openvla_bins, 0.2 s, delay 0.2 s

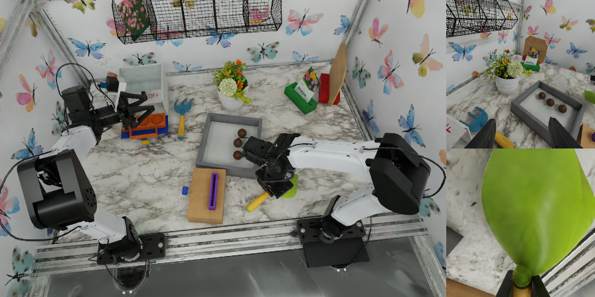R 150 137 839, 2 55 83, 59 67 -46, 19. L -233 -135 795, 87 -37 33, 50 67 -55, 56. Camera 860, -3 -51 -86

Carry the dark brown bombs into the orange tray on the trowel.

103 94 115 145 81 135 0 133 129 125 111 138 109 149
